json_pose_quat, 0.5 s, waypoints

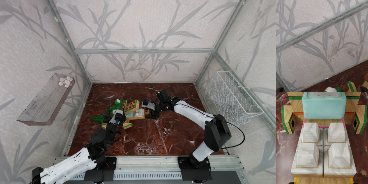R 286 -5 165, 4 72 -70, 99 -11 -6, 63. L 231 184 323, 98 -14 16, -5 -90 -44, 79. Camera -116 56 886, 64 0 -77, -1 -100 -1
{"right": {"position": [0.286, -0.005, 0.165], "rotation": [0.280, -0.695, -0.604, -0.270], "gripper": 0.063}, "left": {"position": [0.231, 0.184, 0.323], "rotation": [0.121, -0.617, 0.192, -0.753], "gripper": 0.079}}

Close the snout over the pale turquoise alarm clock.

{"right": {"position": [0.292, 0.051, 0.259], "rotation": [0.302, -0.657, -0.613, -0.319], "gripper": 0.056}, "left": {"gripper": 0.078}}
